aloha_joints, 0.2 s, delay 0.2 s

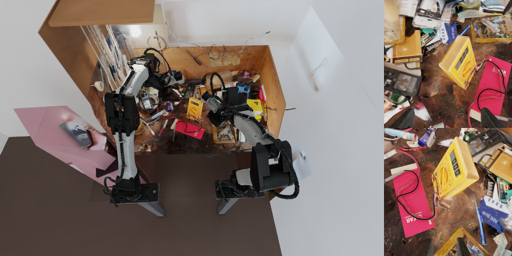R joints 8 73 47 -28 -21 -31, 314 -124 130, 49 43 -76, 70 -71 6, 24. L joints -10 127 115 -69 45 77, 432 29 149, -1 -71 -70, -100 2 0, 69. Camera -193 -33 889, 50 0 -87, -4 -100 -2
[-0.181, 2.215, 2.013, -1.206, 0.785, 1.344, 0.73, 0.146, 1.278, 0.822, -0.486, -0.364, -0.543, 0.26]

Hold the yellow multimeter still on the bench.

[-0.200, 2.367, 2.217, -1.387, 0.858, 1.500, 0.72, 0.173, 1.309, 0.784, -0.379, -0.416, -0.573, 0.24]
